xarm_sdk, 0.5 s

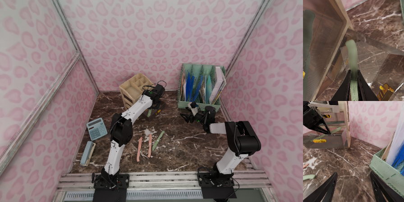R 414 -179 118, 65 71 -27, 73 -68 -2, 75. L 457 61 147, 48 6 -88, -29 -93 -22, 17. Camera -119 63 884, 64 0 -77, -1 -100 -1
right.set_servo_cartesian([414.2, -178.9, 117.7, -176.0, -74.2, 43.2])
right.set_gripper_position(668)
left.set_servo_cartesian([456.9, 61.1, 147.4, -165.7, -25.3, -23.6])
left.set_gripper_position(151)

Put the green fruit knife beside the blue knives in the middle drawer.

right.set_servo_cartesian([414.1, -178.7, 118.0, -175.6, -74.2, 42.9])
right.set_gripper_position(670)
left.set_servo_cartesian([463.9, 57.6, 130.8, -167.5, -22.9, -26.7])
left.set_gripper_position(132)
